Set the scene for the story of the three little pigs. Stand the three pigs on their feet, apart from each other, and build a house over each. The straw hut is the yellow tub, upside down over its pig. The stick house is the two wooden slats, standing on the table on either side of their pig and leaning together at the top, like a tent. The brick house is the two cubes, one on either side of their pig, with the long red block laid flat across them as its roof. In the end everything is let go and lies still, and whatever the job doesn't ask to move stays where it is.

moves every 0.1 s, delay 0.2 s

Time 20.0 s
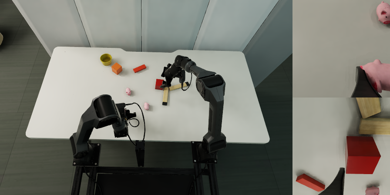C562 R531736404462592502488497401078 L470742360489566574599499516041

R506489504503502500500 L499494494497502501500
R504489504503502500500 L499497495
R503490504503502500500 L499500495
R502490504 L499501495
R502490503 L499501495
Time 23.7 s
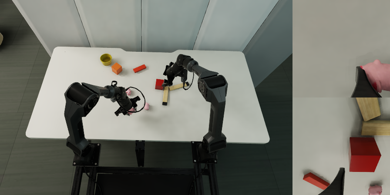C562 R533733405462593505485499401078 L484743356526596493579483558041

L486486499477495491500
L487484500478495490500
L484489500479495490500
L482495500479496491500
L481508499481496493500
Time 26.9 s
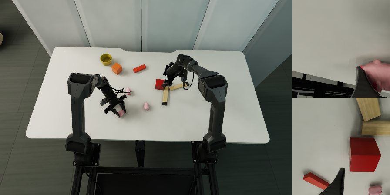C562 R533733405462593505485499401078 L470751356545573449569509572047

R484533503 L500501501500500500505
R483533502 L499497503
R484530501 L497493504
R486523501 L494485507501499500500
R489517500 L491477508
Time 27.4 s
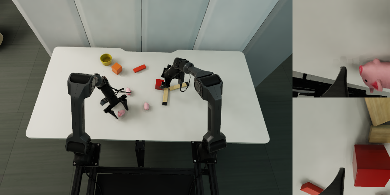C562 R530744407464593505484500401078 L470751357545573449569507572078

R491510499500499501492 L487468510502499501500
R493506499500499501492 L486463511504499502500
R494504499500499501495 L486463509505498502500
R495504498 L487466507505498502500
R495504498 L491477502503499501500
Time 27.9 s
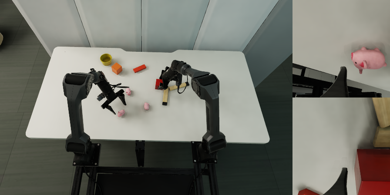C562 R528747408463593506484500401071 L466743362546576454567504574078

R495504498 L495486498
R496504498499499500467 L498492496
R497502499500499500467 L499494495
R499501499500500500480 L499494495
R500500500500500500489 L499494495
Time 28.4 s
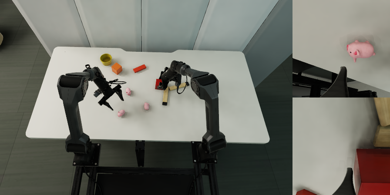C562 R527748407463593505485500401049 L464737365546579459565501576078

R500500499500500500489 L499495496
R500500499500500500489 L499497497
L500499498
hold
hold
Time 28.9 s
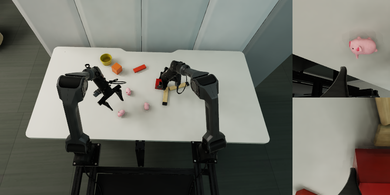C562 R527748407463593506485500401049 L464736364546578458566502575078

hold
R500495499
R500489499
R501482499
R501477500
R500475500
R500480501
R500482501
R501483502
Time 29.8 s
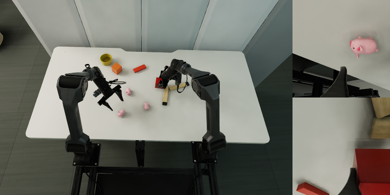C562 R527744407462592505485500401049 L464736363546578458566502575078

R501482502
R501482502
R501482502
R501482502
R501485502
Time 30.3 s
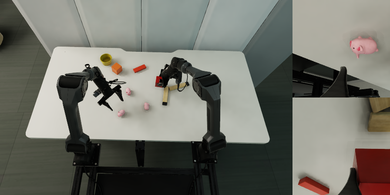C562 R527740407462592505485499401049 L464736363546578458566502575078

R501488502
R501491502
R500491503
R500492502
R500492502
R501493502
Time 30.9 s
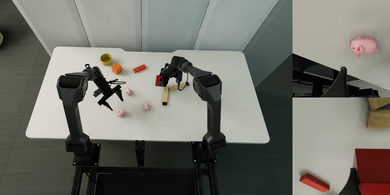C562 R527738407462592505485499401049 L464736363546578458566502575078

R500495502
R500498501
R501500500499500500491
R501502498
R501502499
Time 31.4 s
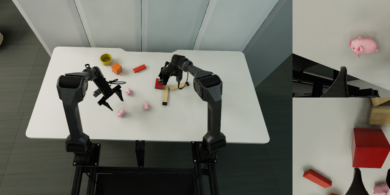C562 R527735408462592506484500401038 L464736363546578458566502575078

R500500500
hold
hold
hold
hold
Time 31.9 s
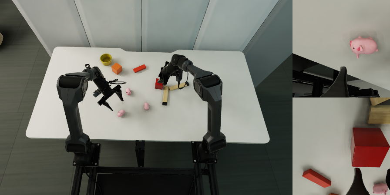C562 R527735408462592506485500401038 L464736363546578458566502575078

R505500499500500500540 L498500507503501502506
R510498499500500500540 L495500515506502505506
R513497499500500500530 L492499527510503509508
R514496498500500500510 L489498538514503512506
R512497497 L487497545517504513509
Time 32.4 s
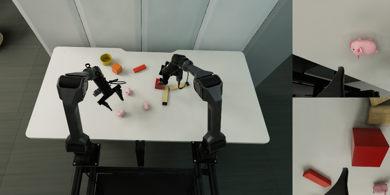C562 R527734408462592506484500401074 L463736365543580458567503574084

R511498496 L486497549519504514506
R507499496 L490498536514503510500
R507499497 L490498537514502511506
R508499497 L489498540515503512506
R507500497 L491499534513502510500
